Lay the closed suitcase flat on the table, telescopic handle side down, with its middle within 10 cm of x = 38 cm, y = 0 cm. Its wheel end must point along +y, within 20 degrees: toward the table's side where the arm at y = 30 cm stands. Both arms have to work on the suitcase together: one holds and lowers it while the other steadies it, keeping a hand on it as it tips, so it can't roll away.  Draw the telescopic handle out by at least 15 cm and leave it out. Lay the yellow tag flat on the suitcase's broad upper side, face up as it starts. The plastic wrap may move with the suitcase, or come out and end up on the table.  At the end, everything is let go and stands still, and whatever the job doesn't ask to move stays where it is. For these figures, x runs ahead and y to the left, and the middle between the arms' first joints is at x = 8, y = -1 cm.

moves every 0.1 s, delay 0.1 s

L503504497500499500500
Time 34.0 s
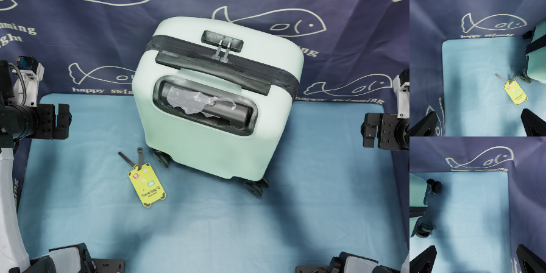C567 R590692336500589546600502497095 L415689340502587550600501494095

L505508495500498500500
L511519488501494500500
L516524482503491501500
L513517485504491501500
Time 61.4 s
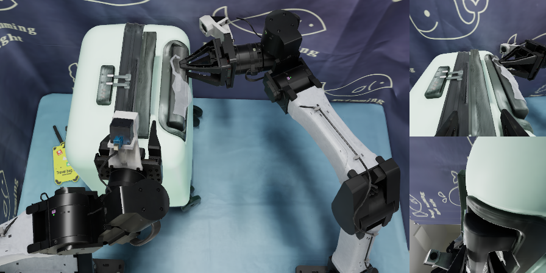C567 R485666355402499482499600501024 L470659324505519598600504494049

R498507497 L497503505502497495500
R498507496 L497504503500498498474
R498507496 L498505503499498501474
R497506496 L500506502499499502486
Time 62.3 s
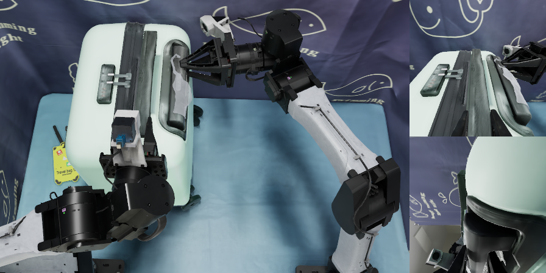C567 R485666355401499483499600501024 L470660325503517599600499497026

R497507496 L500505501499500502475
R498507496 L500505501
R498507496 L500505501
R498502496 L500505501
R497497496 L500505501
R497483496499499499490 L500505501
R497470496499500499490 L500505501
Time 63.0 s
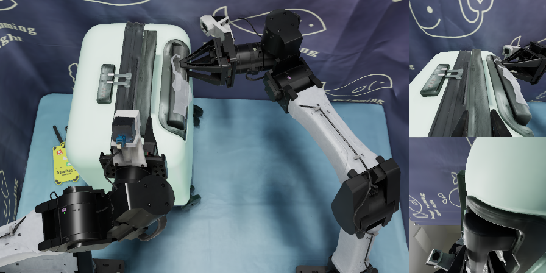C567 R485666356401500483500600500024 L470660325502517599600499498026

R498459495500504500490 L500505500
R500450493500507501490 L502505499
R502443492501509502490 L503506498498502502490
R502441492501509504490 L503506497498502502490
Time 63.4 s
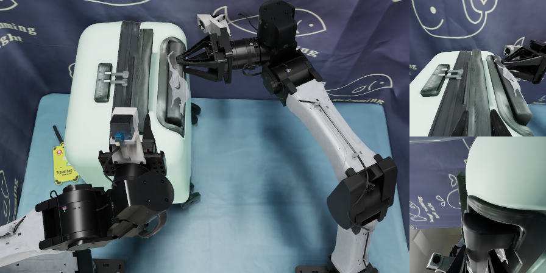C567 R484664357401504484504600498025 L469659326501516599600498500026

R502442492502509505490 L504506497498502502490
R502444492503508505490 L504505497
R501443492504508506490 L504505498
R502444491504508506490 L503505498
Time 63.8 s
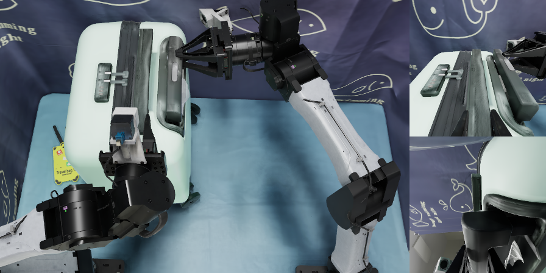C567 R484660357401505488506600496025 L469659326500516599600499500026

R502447491505507507490 L504505497
R501447491505507507490 L504505497499502501490
R501446491505506507490 L504505497
R501446491506505508490 L503505498
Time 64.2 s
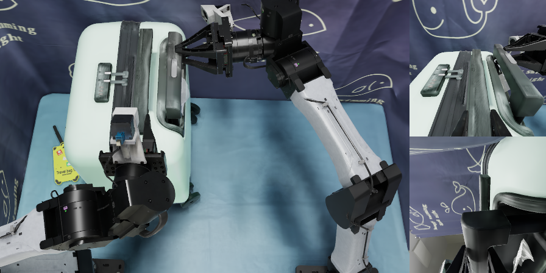C567 R484657357401506491507600495025 L469659326500516599600499500026

R502449491506505508490 L503505498498502501490
R502454491506505508490 L503505498498502502490
R502454491506504508490 L504505497498503502490
R502454491506504508490 L504505497498503501490
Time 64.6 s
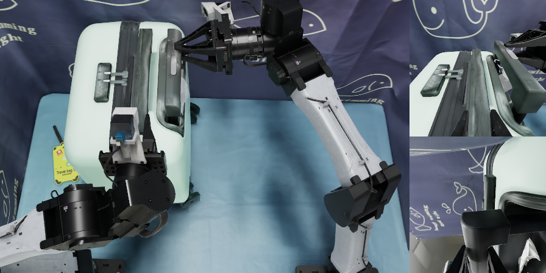C567 R484655357401507491507600494025 L469659326500516599600499500026

R502454491506504508490 L504505497498503501490
R502454491506504508490 L504505497498503501490
R503457491506504508490 L504505497498503501490
R503463491506502507490 L505504497498503501490
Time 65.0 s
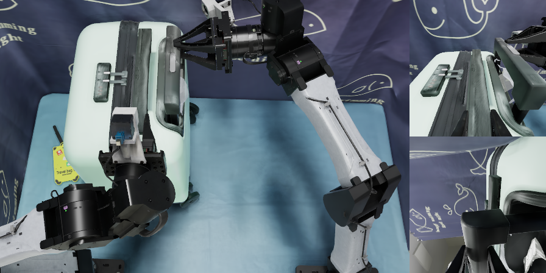C567 R483653358400506494507600493025 L468659327499516599600499501026

R503469490507501507490 L505504497498503501490
R504472490507500506490 L505504497498503501490
R503476490508499506490 L505504497498503501490
R503480490509498505490 L505504497498503501490
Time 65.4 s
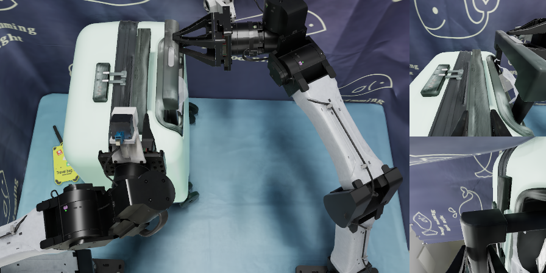C567 R483649358400504497505599491025 L468660327499516599600499501026

R503484490509497504490 L505505497498503501490
R503487490509497503490 L505504497498503501490
R503489491509496503490 L505504497498503501490
R503489491509496503490 L505504497498503501490
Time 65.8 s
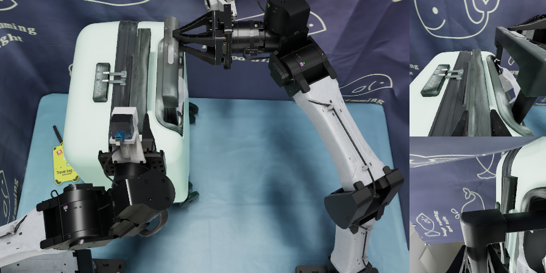C567 R483647358400503499503599490025 L468660327499516599600499501026

R502489491509496503490 L505504497498503501490
R502490491509496503490 L505504497498503501490
R502491491509496503490 L505504497498503501490
R502492491508496502490 L505504497498503501490
R502494492506497501490 L505504497498503501490
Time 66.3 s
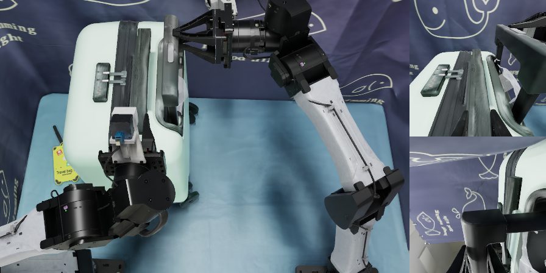C567 R483646358400502499502600493024 L468660327499516599600499501026

R502496493505497501490 L504505497498503501490
R501497493503497501490 L504504498498503501490
R501497493502497501490 L504504498498503501490
R501498494501497500490 L505504497498503501490
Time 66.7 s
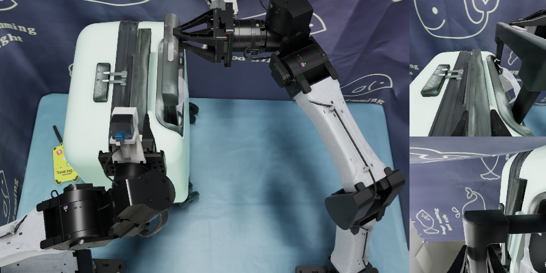C567 R484645358400501500501600496023 L468660327499516599600499501026

R500499494501497500490 L505505497498503501490
R500500495500497500490 L505504497498503501490
R500500495500497500490 L505504497498503501490
R500500495500497500490 L504504498498503501490
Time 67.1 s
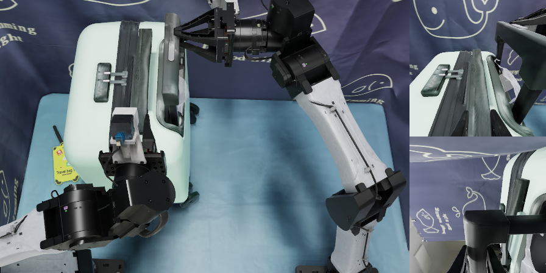C567 R484645358400501500501600498023 L469659326499516599600499501026

R500500495500497500490 L503504498
R500500495500497500490 L503504498
R499500495 L504505498498503501490
R499501496 L504505498498502501490
R499501496 L504504498498502501490
R499501496 L504504498498502501490
